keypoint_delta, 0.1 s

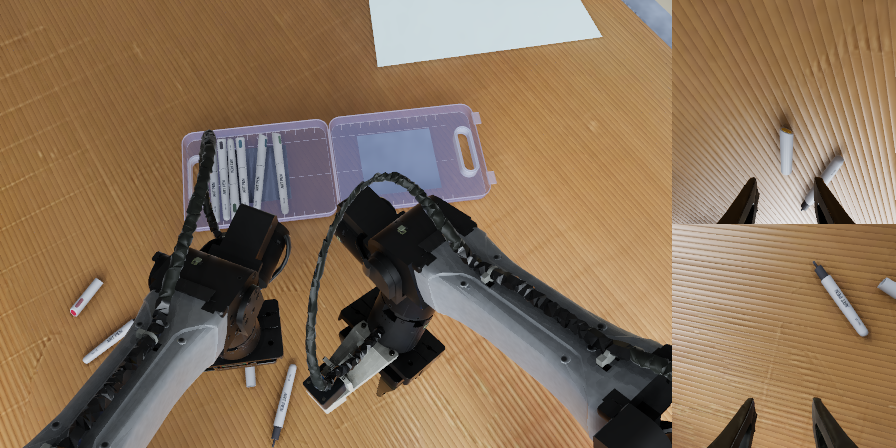R 39 715 120, -23 90 -36, -68 12 72, 41. L -111 739 152, -2 100 1, 99 2 14, 41. Camera 798, 0 92 39, 100 0 0

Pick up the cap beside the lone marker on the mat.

R495501501500496493493497498 L498507496508500494499501492
